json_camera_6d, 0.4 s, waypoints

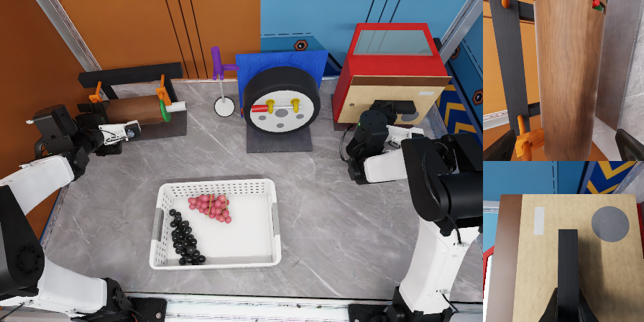R 403 -147 752, 63 -66 41, 5 57 82, 16. L -354 -111 758, 12 -51 85, 11 86 50, 98. Camera 720, -6 -50 -86
{"right": {"position": [0.403, -0.147, 0.752], "rotation": [0.773, 0.501, -0.390, 0.049, 0.566, 0.823], "gripper": 0.016}, "left": {"position": [-0.354, -0.111, 0.758], "rotation": [0.987, -0.031, -0.155, 0.105, 0.859, 0.501], "gripper": 0.098}}

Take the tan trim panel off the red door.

{"right": {"position": [0.403, -0.140, 0.747], "rotation": [0.766, 0.488, -0.418, 0.046, 0.608, 0.793], "gripper": 0.000}, "left": {"position": [-0.355, -0.111, 0.758], "rotation": [0.987, -0.031, -0.155, 0.106, 0.859, 0.501], "gripper": 0.099}}
